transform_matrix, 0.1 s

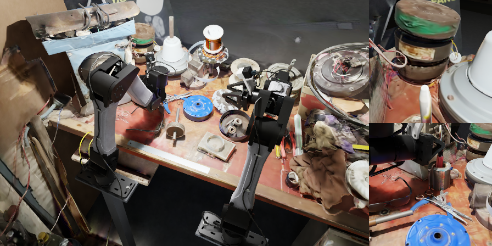R 428 -40 177, 1 98 -17, 100 -1 -2, 44. L 454 296 136, 77 61 -16, 63 -78 6, 6. Camera -400 -253 999, 58 27 -77, 43 -90 0
right matrix: 0.019 1.000 0.007 0.428 0.174 -0.011 0.985 -0.040 0.985 -0.018 -0.174 0.177; gripper: 0.044
left matrix: 0.091 0.625 0.775 0.454 0.145 -0.778 0.611 0.296 0.985 0.057 -0.161 0.136; gripper: 0.006

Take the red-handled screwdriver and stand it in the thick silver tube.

right matrix: 0.018 1.000 0.007 0.429 0.175 -0.011 0.985 -0.040 0.984 -0.017 -0.175 0.177; gripper: 0.045
left matrix: 0.083 0.633 0.770 0.453 0.145 -0.772 0.619 0.297 0.986 0.060 -0.156 0.129; gripper: 0.000
